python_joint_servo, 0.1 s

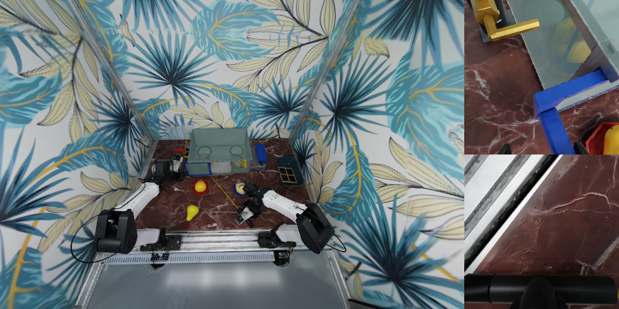R joints 37 74 36 -50 -21 -92, 118 -149 45, -20 30 -93, 78 62 3, 24. L joints -4 77 43 -11 13 7, 365 237 129, 66 -28 -69, -33 -94 6, 48. Camera -105 -34 923, 60 -4 -80, -3 -100 3
right.servo_j([0.642, 1.299, 0.632, -0.881, -0.358, -1.610])
right.gripper.move(0.024)
left.servo_j([-0.066, 1.340, 0.758, -0.191, 0.221, 0.129])
left.gripper.move(0.048)

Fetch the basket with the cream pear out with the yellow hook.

right.servo_j([0.642, 1.319, 0.621, -0.890, -0.389, -1.608])
right.gripper.move(0.000)
